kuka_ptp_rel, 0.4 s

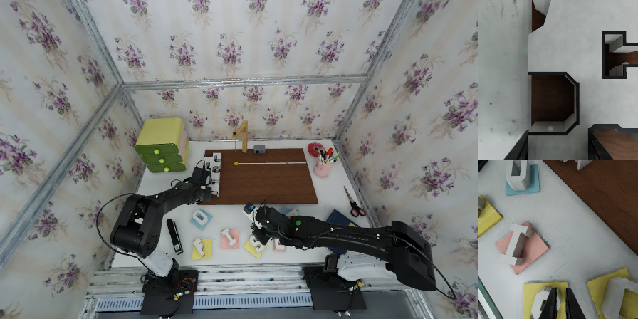R joints 63 74 40 -18 8 11, 168 -16 103, 40 49 -77, 77 -64 -1, 7. L joints -18 95 50 -20 -8 -16, 350 212 34, 44 -1 -90, -2 -100 0, 50. Camera -124 35 866, 64 0 -77, -2 -100 -2

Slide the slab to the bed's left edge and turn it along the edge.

R: PTP_REL {A1 0.56, A2 3.04, A3 1.97, A4 1.23, A5 0.11, A6 0.09}
R: GRIP(47.5)
L: PTP_REL {A1 0.01, A2 -0.09, A3 -0.24, A4 -0.01, A5 -0.11, A6 0.01}
L: GRIP(68.4)
